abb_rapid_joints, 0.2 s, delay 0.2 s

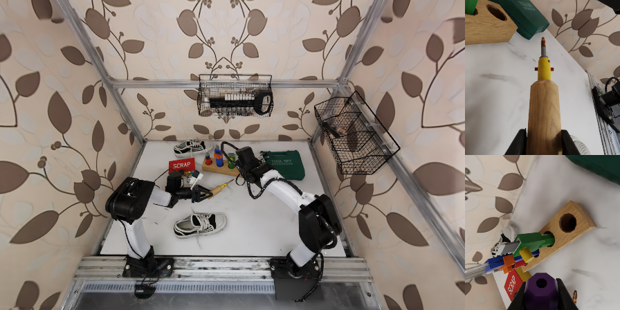R joints 32 94 72 -23 14 84, 406 -92 189, 70 18 -69, -55 -47 -69, 27. L joints -14 111 38 37 65 -8, 314 71 77, 12 -96 -24, -72 -25 65, 30. Camera -123 -57 912, 63 1 -77, 1 -100 -1
T_ROB_R: MoveAbsJ [32.4,94.1,72.0,-23.0,13.7,83.8], vmax, fine, tool0;
T_ROB_R: g_MoveTo 26.6;
T_ROB_L: MoveAbsJ [-13.9,111.2,37.8,37.2,65.2,-8.5], vmax, fine, tool0;
T_ROB_L: g_MoveTo 29.8;

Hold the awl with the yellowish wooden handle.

T_ROB_R: MoveAbsJ [34.2,95.5,81.1,-49.1,12.4,96.9], vmax, fine, tool0;
T_ROB_R: g_MoveTo 0.0;
T_ROB_L: MoveAbsJ [-13.3,110.9,37.4,25.0,65.6,-2.7], vmax, fine, tool0;
T_ROB_L: g_MoveTo 0.0;
